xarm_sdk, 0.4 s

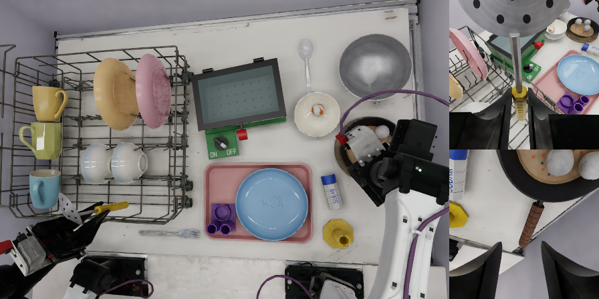R 259 -433 128, 2 -4 -100, 60 -80 4, 47. L 215 157 331, 70 -70 -13, -71 -71 -1, 16. Camera 288 -206 876, 8 19 -98, 0 -98 -19
right.set_servo_cartesian([259.2, -432.8, 127.5, 177.7, 0.2, 36.6])
right.set_gripper_position(444)
left.set_servo_cartesian([214.6, 157.4, 331.4, -177.5, -82.6, -47.5])
left.set_gripper_position(152)

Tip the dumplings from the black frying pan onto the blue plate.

right.set_servo_cartesian([246.1, -460.4, 91.6, 179.2, -0.1, 26.4])
right.set_gripper_position(438)
left.set_servo_cartesian([214.6, 157.4, 331.6, -177.6, -82.6, -47.3])
left.set_gripper_position(0)
